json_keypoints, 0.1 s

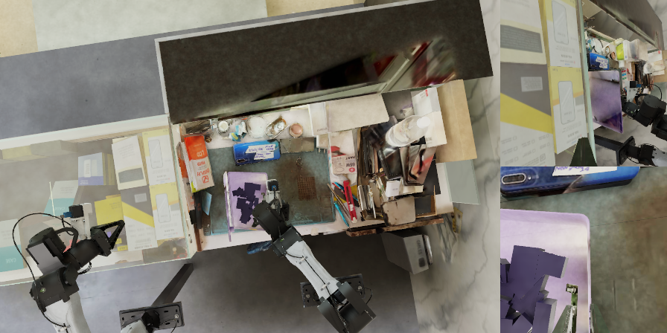R 341 -139 41, 53 6 -85, -6 -99 -11, 16. L 345 277 281, 45 -66 -60, -7 -70 71, 0. Camera 401 -88 1298, 4 -1 -100, -15 -99 0
{"right": {"points": [277.4, -147.1, 143.1, 341.9, -121.6, 43.5, 339.7, -157.2, 39.4]}, "left": {"points": [290.8, 355.7, 353.8, 343.8, 269.6, 288.3, 345.2, 283.6, 274.1]}}

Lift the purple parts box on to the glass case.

{"right": {"points": [269.6, -151.3, 126.4, 331.5, -129.1, 24.8, 329.5, -160.5, 21.6]}, "left": {"points": [290.9, 355.6, 353.8, 344.0, 269.6, 288.4, 345.3, 283.6, 274.2]}}
